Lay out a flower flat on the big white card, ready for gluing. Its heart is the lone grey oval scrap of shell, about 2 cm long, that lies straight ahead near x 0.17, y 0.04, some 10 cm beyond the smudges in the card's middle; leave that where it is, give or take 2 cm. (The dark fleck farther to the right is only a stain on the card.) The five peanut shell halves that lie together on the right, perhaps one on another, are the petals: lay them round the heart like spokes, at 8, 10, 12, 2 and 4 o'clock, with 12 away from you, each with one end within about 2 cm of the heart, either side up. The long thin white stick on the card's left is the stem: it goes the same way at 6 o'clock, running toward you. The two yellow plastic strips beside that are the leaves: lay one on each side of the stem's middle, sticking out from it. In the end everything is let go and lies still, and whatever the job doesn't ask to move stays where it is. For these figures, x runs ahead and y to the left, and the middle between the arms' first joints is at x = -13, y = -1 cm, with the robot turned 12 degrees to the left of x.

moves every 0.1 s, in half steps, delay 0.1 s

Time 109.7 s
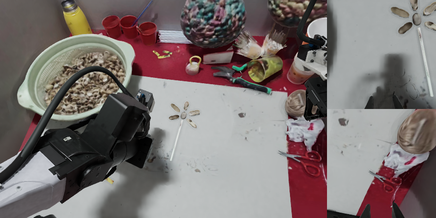C561 R575606303499600499597501524023 L481627300522585547591500458019

L437498476503536498500
L444498476505538497500
L452498478507538495500
L461498479507538495500
L473496482508536494500
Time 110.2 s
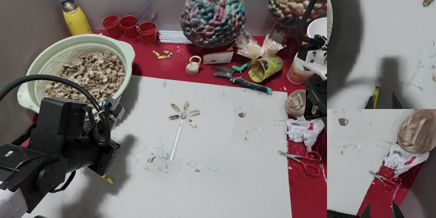C561 R575606303499600499597501524023 L464628297526585545586500449019

L485500486508538494500
L492502489510536493500
L497504490510534493500
L502504489507530493500
L509506491505524494500
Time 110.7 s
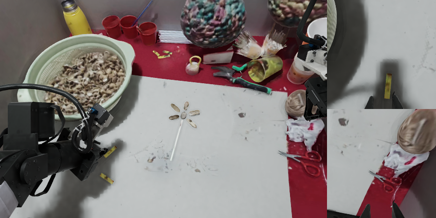C561 R575606303499600499597501524023 L458629295533584543578501438019

L513508494505520494500
L511512495504516492500
L507510500505514494500
L507506500505512494500
L508500501505510494500
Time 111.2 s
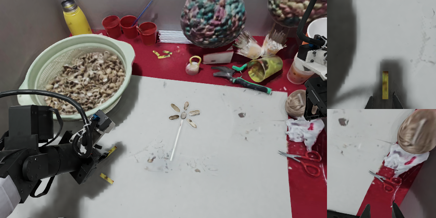C561 R575606303499600499597501524023 L458633294537584540573501432019

L508496501505506494500
L507494503505506494500
L507494503504504492500
L507494503505504494500
L506494501504504495500
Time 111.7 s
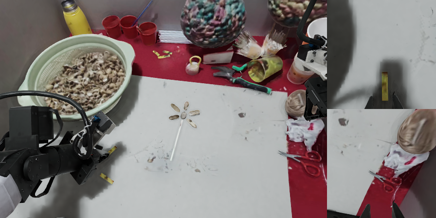C561 R575606303499600499597501524023 L459633294539583540571501430019

L504496499
L503496500
hold
hold
hold
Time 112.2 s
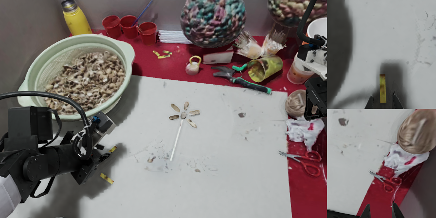C561 R575606303499600499597501524023 L460633294541582541570500429019

hold
hold
L499510498
L498516497
L497520495
L497520495497498500500
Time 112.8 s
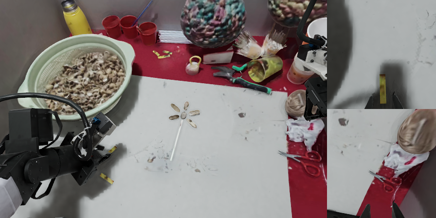C561 R575606303499600499597501524023 L459634294541581541571501429019

L498518497
L499518498
L500518500
L500514497
L500508497
